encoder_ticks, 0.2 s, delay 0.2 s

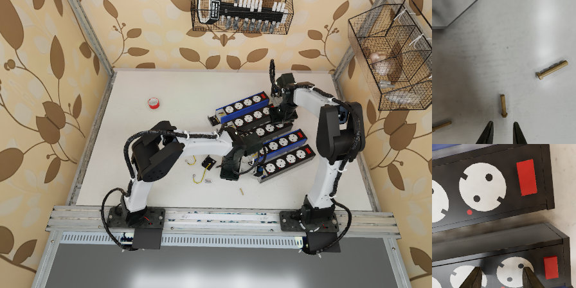R joints 11 112 81 -48 0 -4, 399 -228 59, 18 5 -98, 25 -97 0, 40. L joints -63 116 81 -54 3 37, 163 -30 32, -5 -3 -100, -99 16 4, 20. Camera -184 17 884, 50 1 -87, 2 -100 0
2170,3321,2970,1502,2045,2008,40,1332,3364,2968,1431,2083,2464,20

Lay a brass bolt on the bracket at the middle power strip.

2171,3327,2964,1506,2045,2008,40,1321,3337,2951,1464,2074,2404,21
